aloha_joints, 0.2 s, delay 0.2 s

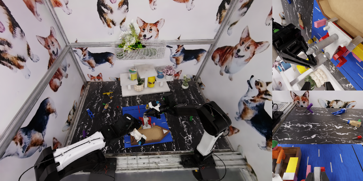R joints 24 102 49 14 -64 -36, 281 -2 134, -9 96 -26, 100 10 0, 8. L joints -54 55 35 -15 -5 101, 192 53 172, 53 -61 -59, -19 60 -78, 21. Camera -145 74 863, 66 -1 -75, -3 -100 -2
[-0.950, 0.965, 0.609, -0.262, -0.081, 1.767, 0.23, 0.427, 1.783, 0.858, 0.241, -1.124, -0.633, 0.09]

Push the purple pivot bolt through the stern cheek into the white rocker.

[-0.950, 0.965, 0.609, -0.262, -0.081, 1.767, 0.22, 0.404, 1.772, 0.864, 0.186, -1.133, -0.653, 0.00]
